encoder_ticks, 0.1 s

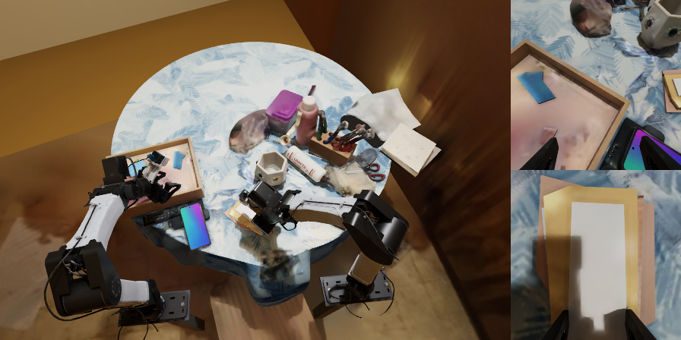R joints 49 97 54 -25 1 0, 241 -39 31, 26 27 -93, 75 -67 1, 51. L joints 8 81 53 -26 39 37, 357 251 148, 54 -56 -63, -70 -72 4, 74. Camera -139 -7 942, 54 -3 -84, -9 -100 -2
2601,3150,2662,1761,2059,2046,51,2135,2973,2656,1751,2491,2473,74

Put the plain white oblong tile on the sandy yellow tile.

2598,3136,2665,1758,2051,2043,11,2135,2973,2656,1751,2491,2473,73
